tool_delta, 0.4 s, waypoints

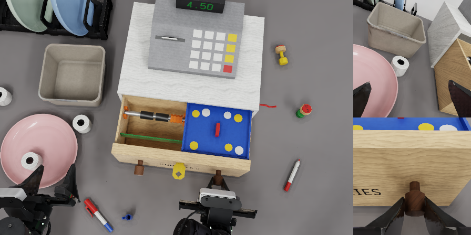R 112 822 73, 10 57 81, 99 0 -13, 22. L -260 781 98, 19 35 92, 92 -40 -4, 86. Camera 907, 2 96 28, 100 -2 0

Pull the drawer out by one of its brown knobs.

R490502486501499500478 L500500500
